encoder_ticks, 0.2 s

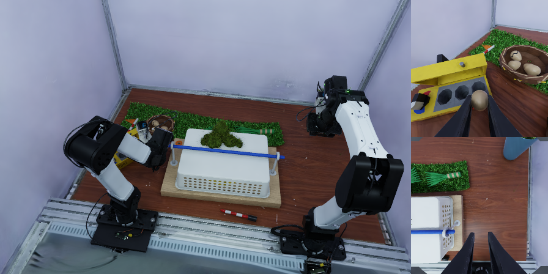R joints 2 74 76 -66 0 2, 292 -294 225, 43 0 -90, 0 -100 0, 26. L joints -21 78 17 14 -52 -34, 285 338 65, 67 58 -46, 61 -78 -9, 27. Camera -440 -13 882, 70 9 -71, 15 -99 1
2071,2891,2913,1296,2049,2071,26,1814,2936,2241,2204,1461,1667,27

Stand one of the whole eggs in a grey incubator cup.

2071,2891,2913,1296,2049,2071,26,1814,2930,2245,2228,1435,1660,21
